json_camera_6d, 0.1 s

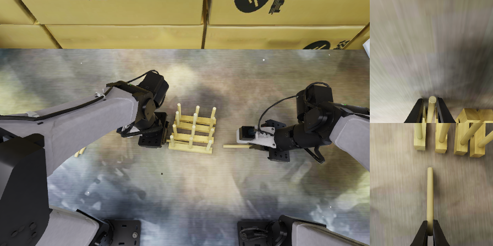R 202 67 542, -44 26 86, 8 -94 33, 8. L -71 52 585, 21 43 88, 12 -90 41, 20. Camera 572, 0 -40 -92
{"right": {"position": [0.202, 0.067, 0.542], "rotation": [-0.896, -0.214, -0.389, 0.081, -0.940, 0.330], "gripper": 0.008}, "left": {"position": [-0.071, 0.052, 0.585], "rotation": [-0.971, -0.024, 0.239, 0.123, -0.904, 0.409], "gripper": 0.020}}

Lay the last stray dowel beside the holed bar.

{"right": {"position": [0.222, 0.039, 0.547], "rotation": [-0.798, -0.292, -0.527, 0.114, -0.932, 0.343], "gripper": 0.000}, "left": {"position": [-0.078, 0.050, 0.588], "rotation": [-0.973, 0.000, 0.229, 0.097, -0.906, 0.412], "gripper": 0.005}}
